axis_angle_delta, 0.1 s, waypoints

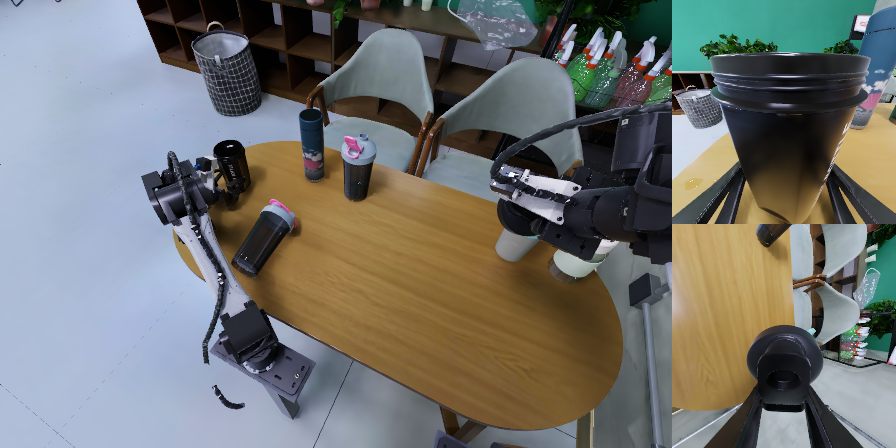R 304 -130 352, 63 22 -74, 77 -8 63, 41. L 379 603 56, 100 -3 -1, -3 -100 1, 77. Camera -119 3 714, 56 28 -78, 46 -89 0

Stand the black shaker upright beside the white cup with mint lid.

right position: 0.0 -0.1 0.0; rotation: -0.34 0.25 -0.91 0.6; gripper: 0.0
left position: 0.3 -0.1 -0.2; rotation: -0.89 0.44 0.12 0.6; gripper: 4.8
